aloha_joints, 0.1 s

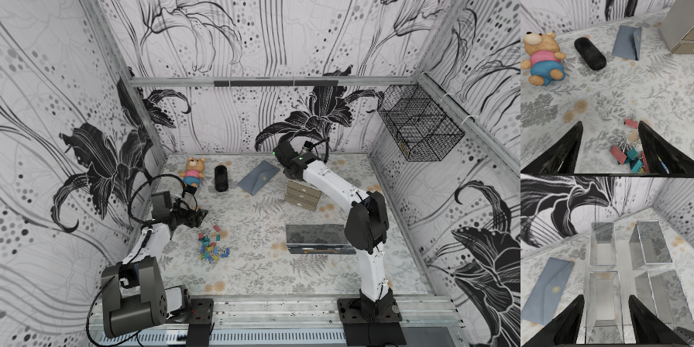R joints 32 122 112 -54 39 52, 477 -121 195, 64 -33 -69, -47 -88 -1, 60. L joints 14 75 37 -11 32 26, 332 296 125, 67 -37 -65, -45 -89 5, 72. Camera -123 51 882, 64 0 -76, -1 -100 0
[0.245, 1.310, 0.640, -0.200, 0.567, 0.446, 0.78, 0.567, 2.126, 1.962, -0.941, 0.674, 0.905, 0.65]

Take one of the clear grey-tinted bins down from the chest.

[0.177, 1.418, 0.847, -0.724, 0.513, 1.008, 0.55, 0.566, 2.129, 1.938, -0.924, 0.644, 0.884, 0.65]
